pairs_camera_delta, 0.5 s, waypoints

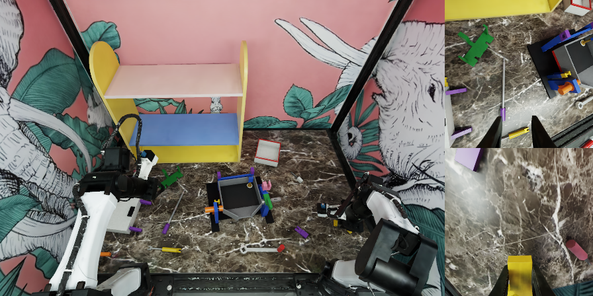R 438 280 822, -5 60 80, 27 -76 59, 22. L -217 135 740, 36 20 91, 93 3 -38, 30. Camera 878, 0 -64 -77

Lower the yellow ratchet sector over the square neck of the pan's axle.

R: position x=-129 y=-53 z=-70 rotation rx=+19.4 ry=-27.1 rz=-14.7 grip=-22 | L: position x=+154 y=+14 z=-17 rotation rx=-32.4 ry=+19.1 rz=+2.9 grip=+1
